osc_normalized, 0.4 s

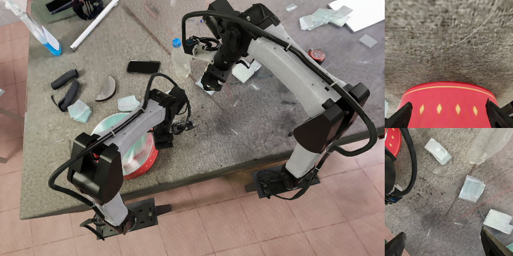R 356 -113 232, 22 29 -93, 81 -58 1, 91. L 266 119 56, 1 32 -95, -100 -1 -1, 89. Camera -1 -12 776, 35 0 -94, -23 -97 -9

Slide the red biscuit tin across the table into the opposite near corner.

[0.001, -0.001, 0.004, 0.001, 0.005, -0.001, -0.96, 0.001, 0.014, -0.034, -0.008, -0.001, 0.005, -0.95]
